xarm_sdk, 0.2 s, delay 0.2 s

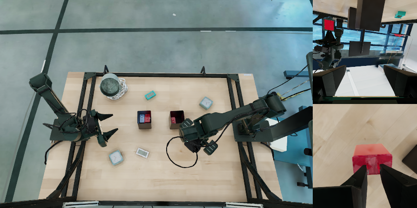R -84 -155 145, -1 6 -100, 71 71 3, 15. L -10 243 181, 40 -92 -6, 91 40 -14, 80. Camera -302 38 1056, 41 -1 -91, 0 -100 1
right.set_servo_cartesian([-83.6, -154.8, 144.9, 178.2, -2.7, 135.0])
right.set_gripper_position(159)
left.set_servo_cartesian([-10.2, 242.7, 181.2, -112.8, 81.5, -179.1])
left.set_gripper_position(850)

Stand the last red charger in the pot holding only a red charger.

right.set_servo_cartesian([4.7, -103.1, 209.3, 178.1, -6.6, 106.0])
right.set_gripper_position(0)
left.set_servo_cartesian([-10.3, 242.7, 181.4, -112.7, 81.5, -179.0])
